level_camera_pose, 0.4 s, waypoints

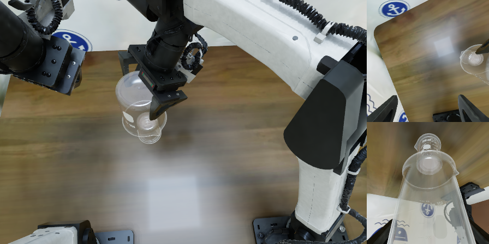R -67 435 261, -40 87 -30, 59 -1 -81, 87. L -203 350 257, -5 94 34, 96 14 -26, 80. Camera 608, 3 90 43, 100 -3 0
R483609315460587470559499419087 L449588314495594534596514474080

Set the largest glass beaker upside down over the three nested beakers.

R483611316458587473559503419078 L449587314495594534596515474080
